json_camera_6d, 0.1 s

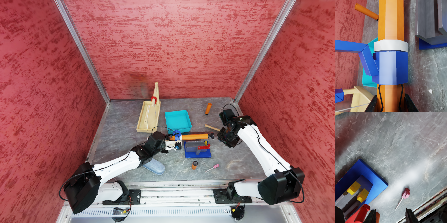R 325 178 777, 9 53 84, 75 52 -41, 35. L 16 167 818, 55 -17 82, 9 99 14, 28. Camera 888, 0 -64 -77
{"right": {"position": [0.325, 0.178, 0.777], "rotation": [0.659, -0.668, 0.344, 0.746, 0.525, -0.410], "gripper": 0.035}, "left": {"position": [0.016, 0.167, 0.818], "rotation": [0.830, 0.006, -0.558, 0.088, 0.986, 0.142], "gripper": 0.028}}

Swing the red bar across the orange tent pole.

{"right": {"position": [0.295, 0.184, 0.779], "rotation": [0.675, -0.659, 0.333, 0.728, 0.519, -0.448], "gripper": 0.034}, "left": {"position": [0.010, 0.189, 0.836], "rotation": [0.851, 0.011, -0.526, 0.060, 0.991, 0.117], "gripper": 0.000}}
